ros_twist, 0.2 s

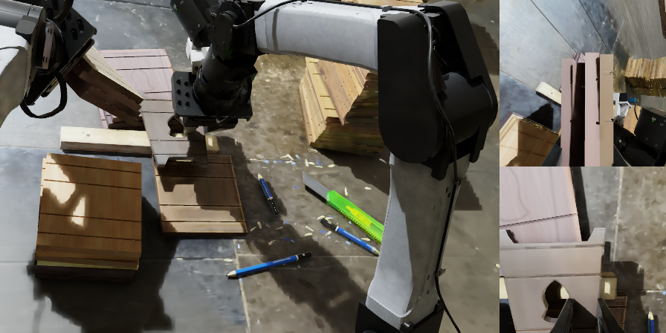R 386 -87 54, 26 -3 -97, -4 -100 2, 25. L 341 115 215, 67 -36 -65, 36 -61 71, 33. Camera -252 200 738, 59 -37 -72, -23 -93 28

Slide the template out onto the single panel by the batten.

right_twist: {linear: {x: -0.089, y: -0.024, z: 0.000}, angular: {x: 0.00, y: 0.02, z: -0.01}}
right_gripper: {position: 0.012}
left_twist: {linear: {x: 0.051, y: -0.039, z: -0.018}, angular: {x: -0.11, y: -0.05, z: -0.16}}
left_gripper: {position: 0.002}
